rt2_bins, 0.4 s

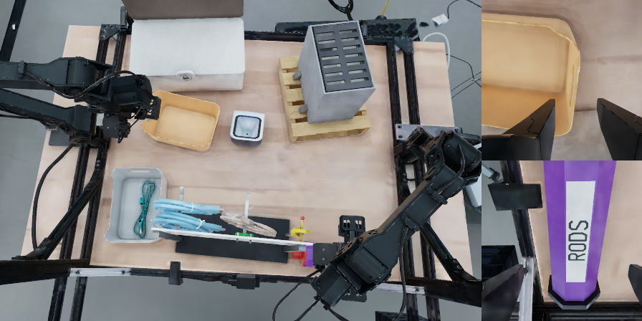R -302 -250 98, -2 -22 -97, 100 -3 -1, 77. L 45 301 123, 21 -17 -96, 13 98 -14, 32. Camera -307 12 942, 27 2 -96, 5 -100 0

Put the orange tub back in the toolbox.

0 128 128 128 128 128 128 6 129 128 128 127 127 124 155
